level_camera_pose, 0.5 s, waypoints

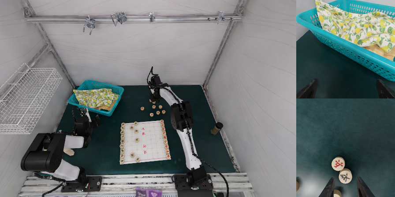R 46 824 693, -18 89 41, 92 0 40, 35. L -391 793 496, -23 42 88, 97 -1 26, 93. Camera 872, 0 77 64, 100 0 0
R512706423482589541592500540035 L402698374477542588597499526093

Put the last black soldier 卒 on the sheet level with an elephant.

R512712422484591538592500540035
